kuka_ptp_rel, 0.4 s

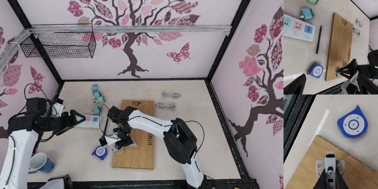R joints 53 117 95 -63 -24 -61, 187 67 92, -28 32 -91, 88 46 -11, 16. L joints 11 64 66 -66 37 -12, 253 250 235, 47 -51 -72, 8 -79 61, 89. Camera -118 -52 883, 63 0 -77, -2 -100 -1

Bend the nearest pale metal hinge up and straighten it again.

R: PTP_REL {A1 5.66, A2 -0.11, A3 -2.30, A4 0.21, A5 9.02, A6 -14.44}
R: GRIP(0.0)
L: PTP_REL {A1 -0.26, A2 0.18, A3 0.21, A4 0.02, A5 -0.33, A6 -0.06}
L: GRIP(89.7)
